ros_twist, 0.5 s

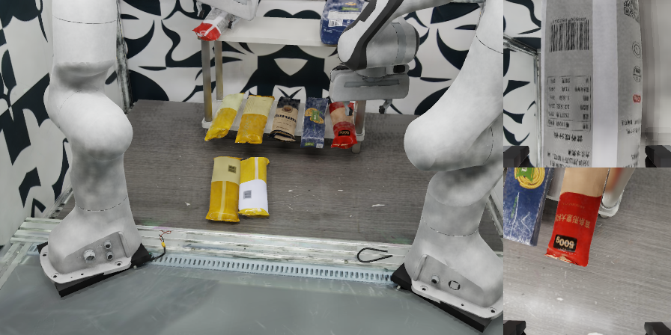R 381 -219 211, -1 0 -100, 23 -97 0, 77. L 572 203 380, 8 31 -95, -6 -95 -32, 77. Camera -879 -59 826, 84 9 -54, 11 -99 0

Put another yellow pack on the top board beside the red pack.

right_twist: {linear: {x: 0.000, y: 0.000, z: 0.000}, angular: {x: 0.00, y: 0.00, z: 0.00}}
right_gripper: {position: 0.078}
left_twist: {linear: {x: -0.057, y: -0.048, z: 0.076}, angular: {x: -0.04, y: -0.02, z: 0.01}}
left_gripper: {position: 0.078}
